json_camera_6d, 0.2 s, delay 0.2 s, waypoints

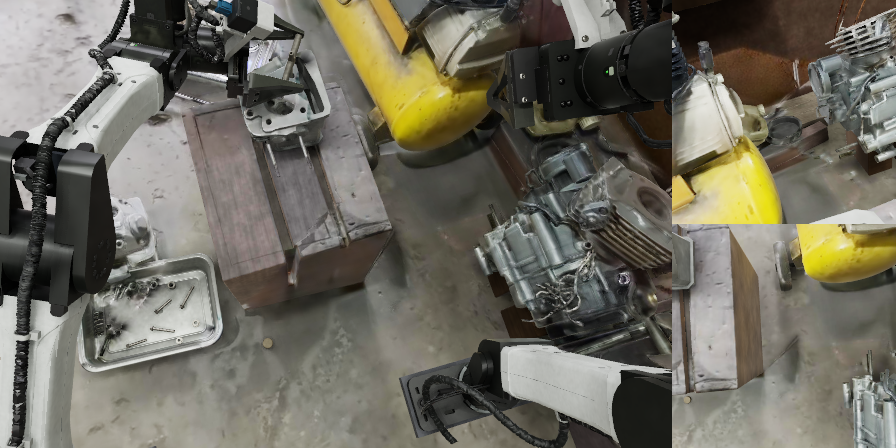R 208 -139 509, -25 -12 96, 96 -19 22, 94. L -56 -223 668, 97 4 22, 0 99 -16, 74. Camera 1025, 13 -35 -93
{"right": {"position": [0.208, -0.139, 0.509], "rotation": [-0.152, -0.976, -0.158, 0.957, -0.186, 0.223], "gripper": 0.094}, "left": {"position": [-0.056, -0.223, 0.668], "rotation": [0.227, -0.150, -0.962, -0.003, 0.988, -0.155], "gripper": 0.074}}

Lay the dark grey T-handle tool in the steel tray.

{"right": {"position": [0.208, -0.139, 0.509], "rotation": [-0.152, -0.976, -0.159, 0.957, -0.186, 0.223], "gripper": 0.094}, "left": {"position": [-0.054, -0.227, 0.636], "rotation": [0.224, -0.149, -0.963, 0.003, 0.988, -0.152], "gripper": 0.034}}
